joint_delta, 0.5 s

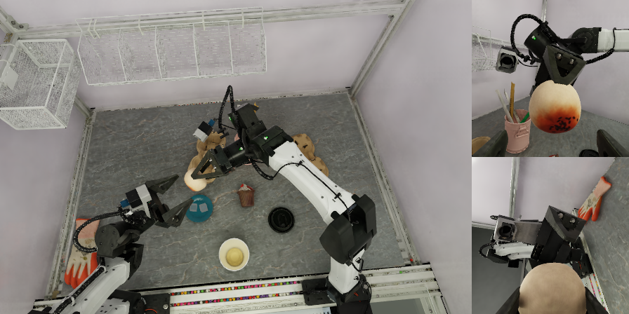R joints 31 114 107 -45 -74 22, 302 69 294, -37 91 -20, 32 -8 -94, 51. L joints -13 71 17 75 45 -22, 273 117 276, 48 -84 24, -88 -47 12, 80. Camera 54 -17 895, 43 -2 -90, -9 -100 -2

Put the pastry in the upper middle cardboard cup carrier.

R500505501497506501499 L497509494511493503499
